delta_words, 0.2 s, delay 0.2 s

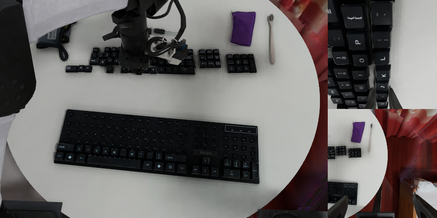R 349 240 243, -1 89 46, 100 3 -4, 92. L -72 519 353, -2 100 -2, -5 -2 -100, 16. Camera 535, -2 91 42, 100 2 0

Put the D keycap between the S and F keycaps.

R right 0 tipaway 0 L open 15
